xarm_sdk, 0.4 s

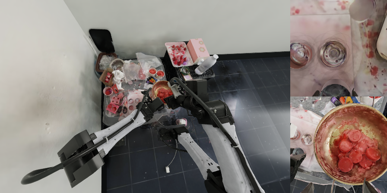R 228 -180 188, 44 21 -87, 33 -94 -6, 60. L 218 -40 48, 37 -5 -93, -10 -99 1, 37. Camera 112 2 654, 28 -8 -96, -11 -99 5
right.set_servo_cartesian([228.4, -180.2, 187.7, -176.3, -29.0, 17.4])
right.set_gripper_position(553)
left.set_servo_cartesian([217.6, -39.8, 48.0, 179.2, -21.8, -5.7])
left.set_gripper_position(339)

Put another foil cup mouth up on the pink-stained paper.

right.set_servo_cartesian([233.9, -186.6, 194.8, -179.6, -28.9, 20.1])
right.set_gripper_position(559)
left.set_servo_cartesian([217.1, -37.2, 40.2, 180.8, -20.7, -5.8])
left.set_gripper_position(295)
